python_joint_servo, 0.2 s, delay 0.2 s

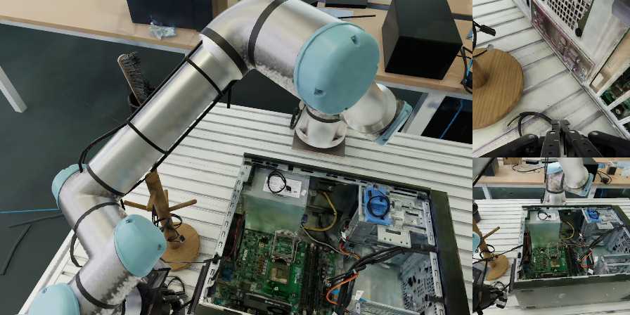R joints 54 -44 71 -87 -90 -7, 573 -243 18, -41 30 -86, 49 87 6, 5. Camera 752 -74 742, -62 -16 -77, -25 97 0
arm.servo_j([0.951, -0.762, 1.237, -1.523, -1.564, -0.124])
arm.gripper.move(0.005)

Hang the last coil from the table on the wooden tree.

arm.servo_j([0.975, -0.846, 1.140, -1.439, -1.587, -0.007])
arm.gripper.move(0.000)
